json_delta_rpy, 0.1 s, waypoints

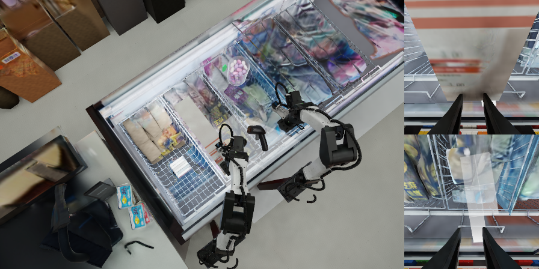R 246 -355 408, 1 0 -100, 1 -100 0, 36. L 249 -22 408, -1 0 -100, 0 -100 0, 34. Camera 229 166 1620, 18 -14 -97, -60 -80 0

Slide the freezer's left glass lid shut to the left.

{"right": {"position": {"x": -0.2, "y": 7.0, "z": -27.0}, "rotation": {"roll": -0.2, "pitch": 0.4, "yaw": -0.6}, "grip": 0.37}, "left": {"position": {"x": -1.3, "y": 6.5, "z": -29.3}, "rotation": {"roll": 0.6, "pitch": 0.3, "yaw": -0.1}, "grip": 0.37}}
